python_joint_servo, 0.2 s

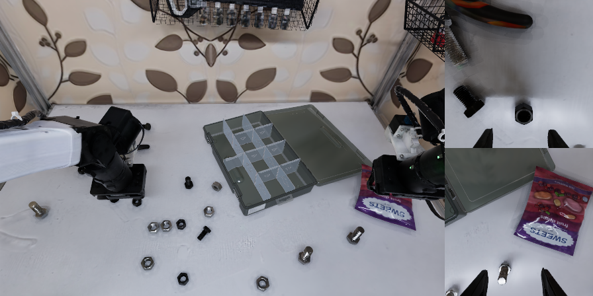R joints -8 74 58 -50 1 0, 296 -345 142, 40 -6 -91, -14 -99 0, 49. L joints -21 103 69 -44 -5 -22, 351 189 50, 22 1 -97, 2 -100 0, 49. Camera 10 -13 571, 68 -2 -74, -3 -100 0
right.servo_j([-0.131, 1.299, 1.020, -0.873, 0.012, 0.006])
right.gripper.move(0.049)
left.servo_j([-0.373, 1.806, 1.201, -0.765, -0.094, -0.376])
left.gripper.move(0.049)

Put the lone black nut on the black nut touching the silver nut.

left.servo_j([-0.380, 1.836, 1.189, -0.729, -0.092, -0.402])
left.gripper.move(0.050)
